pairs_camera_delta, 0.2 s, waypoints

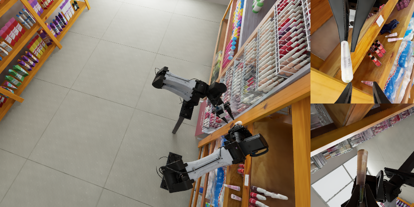R 417 117 768, 39 -43 81, -59 56 58, 10. L 413 90 835, 53 83 -17, -71 54 46, 34. Camera 1019, 0 -39 -92

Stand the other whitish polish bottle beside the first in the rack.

R: position x=-2 y=+2 z=+6 rotation rx=-0.4 ry=-1.2 rz=-0.1 grip=-10 | L: position x=+0 y=-11 z=-30 rotation rx=-2.8 ry=+7.0 rz=-2.5 grip=+1
